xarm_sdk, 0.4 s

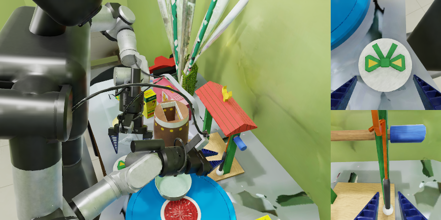R 452 -94 133, 93 21 -29, 22 -98 -2, 33. L 156 27 81, -17 -55 -82, -96 29 1, 96. Camera 169 -611 851, 14 73 -67, 98 -19 0
right.set_servo_cartesian([451.6, -94.2, 133.3, -176.7, -73.2, 9.4])
right.set_gripper_position(271)
left.set_servo_cartesian([155.8, 26.9, 81.0, 179.5, -34.9, -106.3])
left.set_gripper_position(792)

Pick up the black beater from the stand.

right.set_servo_cartesian([468.8, -88.8, 128.3, -178.6, -73.2, 11.8])
right.set_gripper_position(260)
left.set_servo_cartesian([155.7, 26.9, 81.0, 179.5, -34.9, -106.3])
